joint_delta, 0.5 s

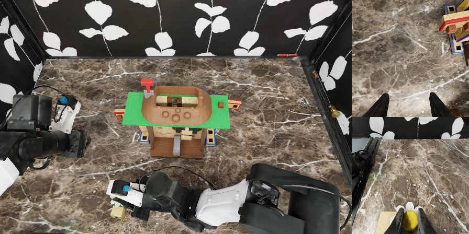R joints 69 115 45 47 -11 -6, 147 167 65, 15 91 -38, 99 -16 1, 20. L joints -2 65 49 -44 4 7, 280 282 145, 49 -8 -87, -17 -98 -1, 56. Camera 1 5 712, 53 1 -85, 0 -100 -1

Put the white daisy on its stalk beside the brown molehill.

R503358523339521471480 L500500500500500500501
